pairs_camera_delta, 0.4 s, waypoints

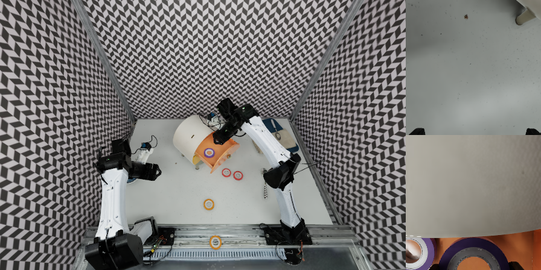R 81 20 822, -30 42 86, 69 -53 50, 52. L -229 165 742, 30 28 91, 94 4 -33, 74. Camera 882, -1 -63 -78

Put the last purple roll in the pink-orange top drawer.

R: position x=-4 y=-9 z=-14 rotation rx=+2.6 ry=-2.4 rz=+1.3 grip=-10 | L: rotation rx=+0.1 ry=+0.0 rz=+0.0 grip=+1
